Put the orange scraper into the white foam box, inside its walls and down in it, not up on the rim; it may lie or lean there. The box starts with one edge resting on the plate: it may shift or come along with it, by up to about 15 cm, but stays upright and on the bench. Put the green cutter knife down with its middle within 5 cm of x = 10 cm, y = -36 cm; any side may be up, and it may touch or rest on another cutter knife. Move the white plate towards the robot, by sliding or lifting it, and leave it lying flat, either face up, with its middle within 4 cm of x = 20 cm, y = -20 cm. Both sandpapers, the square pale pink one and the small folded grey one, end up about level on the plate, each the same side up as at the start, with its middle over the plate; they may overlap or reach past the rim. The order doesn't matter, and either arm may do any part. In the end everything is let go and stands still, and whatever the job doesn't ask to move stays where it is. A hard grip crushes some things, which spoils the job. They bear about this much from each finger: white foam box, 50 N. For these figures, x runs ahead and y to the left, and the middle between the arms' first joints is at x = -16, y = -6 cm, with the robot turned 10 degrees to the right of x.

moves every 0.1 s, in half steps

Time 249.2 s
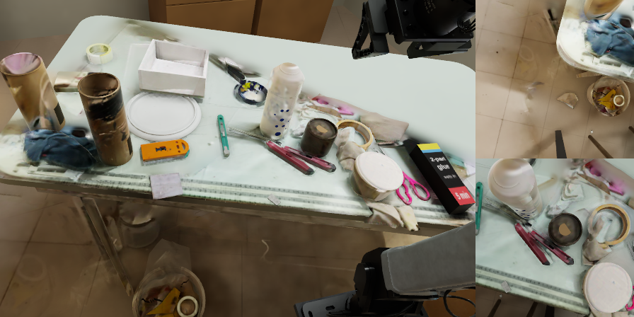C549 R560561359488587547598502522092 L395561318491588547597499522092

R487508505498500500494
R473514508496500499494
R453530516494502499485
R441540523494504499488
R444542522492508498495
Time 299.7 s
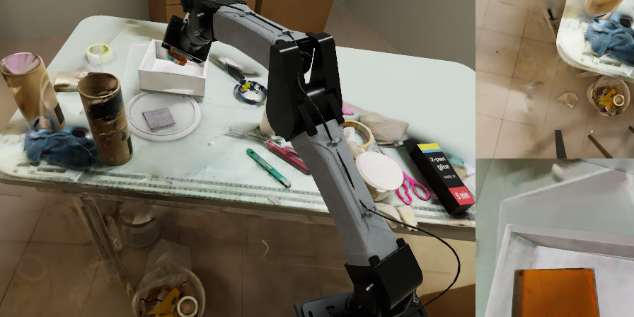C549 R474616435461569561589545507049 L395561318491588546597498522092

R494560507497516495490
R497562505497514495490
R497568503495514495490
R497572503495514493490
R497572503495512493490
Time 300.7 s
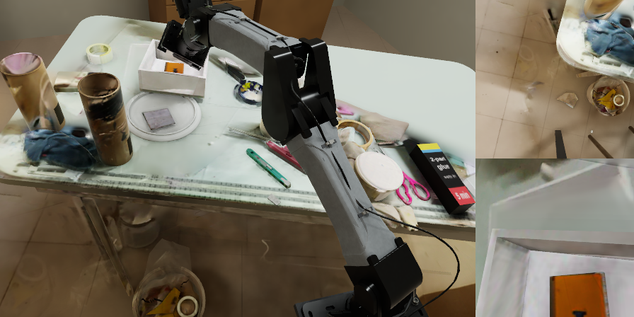C549 R474620436465569563589545501060 L395561318491588546597498522092

R498550500497506493500
R500536498497504495500
R503516503
R503502503
hold
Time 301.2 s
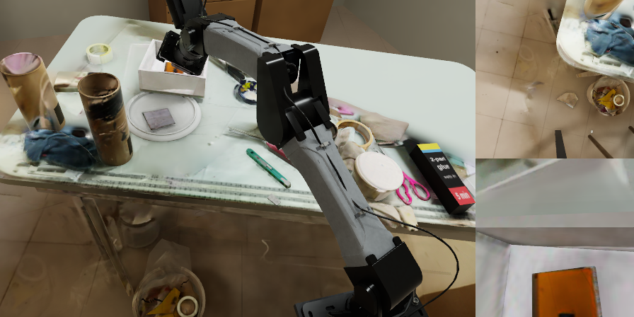C549 R474625435468571563590543498060 L395561318491588546597498522092

hold
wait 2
R500486500504496499500
R500472500507492497500
R502446492512482492500
R503416486515472487500
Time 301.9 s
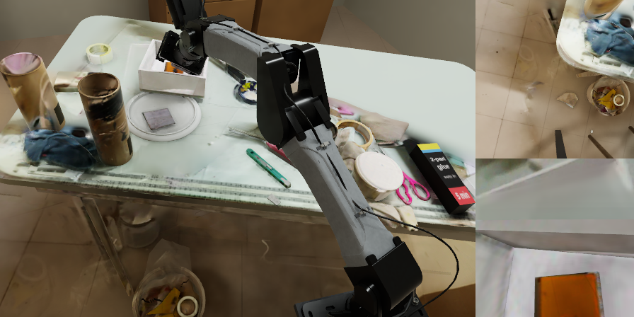C549 R473626436467570563591541502060 L395561318491588546597498522092

R502388474519462482495
R497358467521458480495
R493372449518454477491
R492404435514454476493
R487446413510452474490
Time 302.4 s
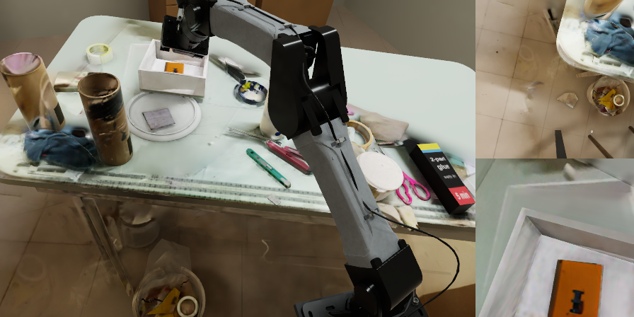C549 R474612429464571561593526525048 L395561318491588546597498522092

R482472397510452474493
R481472420510462484500
R483466422513462487500
R486462419518460486500
R489482415518458484494
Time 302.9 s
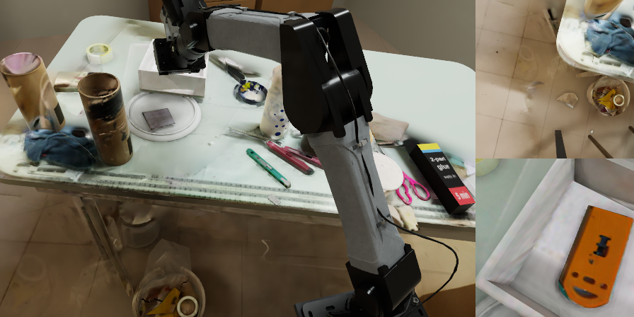C549 R471615414461573556588512546042 L395561318491588546597498522092

R485500421518458486494
R489504440513466489500
R498518456508474492500
R499512469507480495500
R498510473507484497500
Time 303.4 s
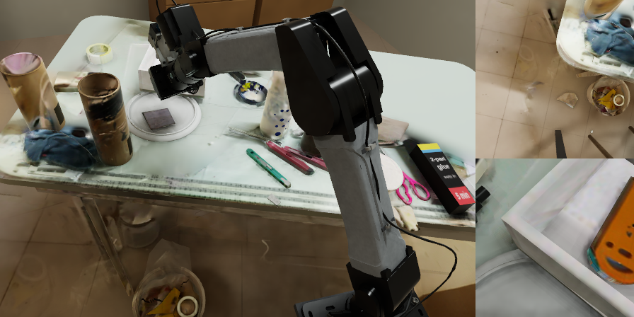C549 R470623407458572554580503559038 L395561318491588546597498522092

R496506474504484499500
R496504474504486499500
R495502476502488498500
R497504477500488500500
R496504481500490500500
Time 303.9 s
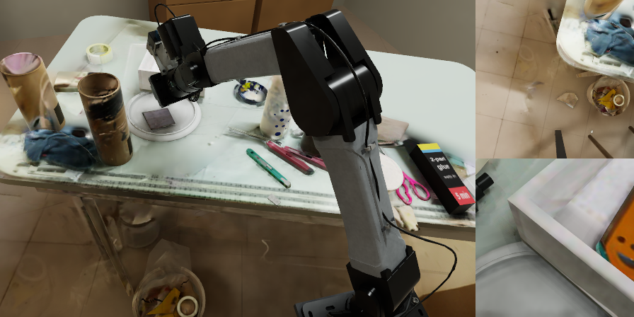C549 R469626406456571555578500562038 L395561318491588546597498522092

R498510481500490500500
R498514481498490500500
R499520479497490497500
R499518479497492497500
R501518480497492497500
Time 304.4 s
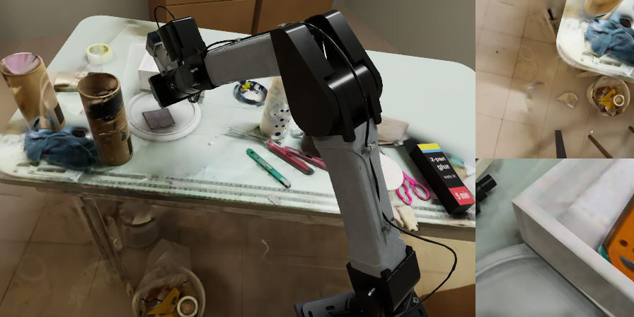C549 R469626406455570556577500563038 L395561318491588546597498522092

R501520478497492497500
R501518478495492497500
R501516480495494497500
R501516480494494499500
R500514482496494499500
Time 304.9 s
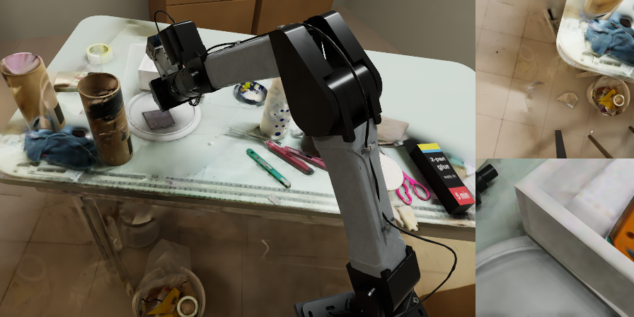C549 R469628404455571554577500564038 L395561318491588546597498522092

R499506487
R497494495
R496490499
R498490502
R500490502
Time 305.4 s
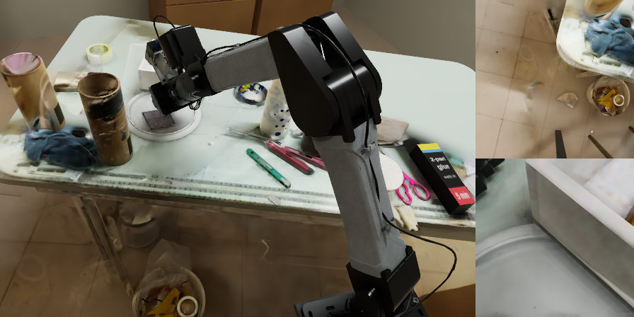C549 R469630403454572552575500566038 L395561318491588546597498522092

R500490502
R500490502
R500490502
R500490502
R500490502
R500492502
R500492502
R500492502
R502492502
R502492502
R500492502
R500494502
hold
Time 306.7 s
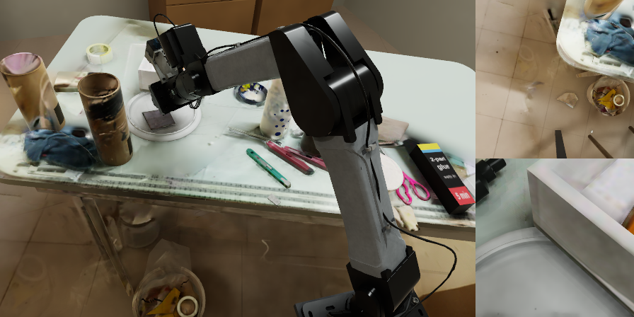C549 R469629403454571553575500566038 L395561318491588546597498522092

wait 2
R496498509
R490498518
R475498535
R461500553
R457520560
R463550555493500494500
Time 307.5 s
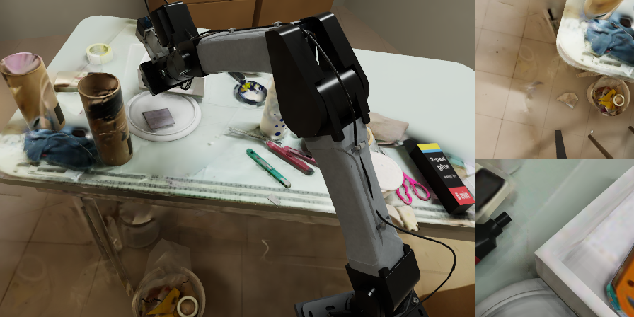C549 R462621411452568555575500566038 L395561318491588546597498522092

R465558554493500494500
R464552557495500495500
R464546551495500497500
R465546545
R470556522493500494500
